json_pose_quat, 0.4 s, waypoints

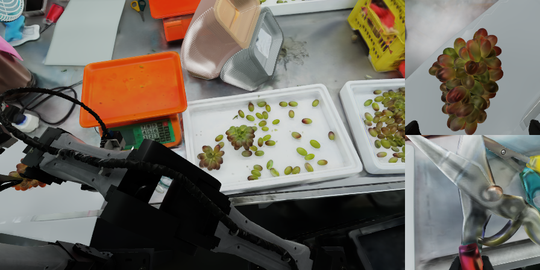R 198 204 71, 7 -13 -99, -6 -99 13, 18. L 220 449 160, 32 -21 -92, -76 -64 -12, 93. Camera 50 -29 654, 43 3 -90, -1 -100 -4
{"right": {"position": [0.198, 0.204, 0.071], "rotation": [0.065, 0.997, -0.028, 0.036], "gripper": 0.018}, "left": {"position": [0.220, 0.449, 0.160], "rotation": [0.025, 0.886, -0.421, 0.193], "gripper": 0.093}}

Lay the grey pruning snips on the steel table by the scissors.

{"right": {"position": [0.192, 0.206, 0.042], "rotation": [0.054, 0.998, -0.009, 0.037], "gripper": 0.011}, "left": {"rotation": [0.025, 0.886, -0.421, 0.192]}}
